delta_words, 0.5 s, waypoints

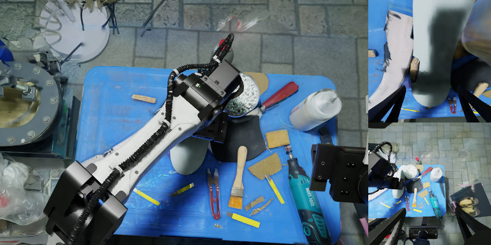R 244 500 56, 5 87 50, 100 -1 -7, 94. L 22 779 149, 0 100 0, 98 0 -19, 94. Camera 826, 0 98 20, 100 0 0

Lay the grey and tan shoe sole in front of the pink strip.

L left 1 down 25 near 3 tipaway 0
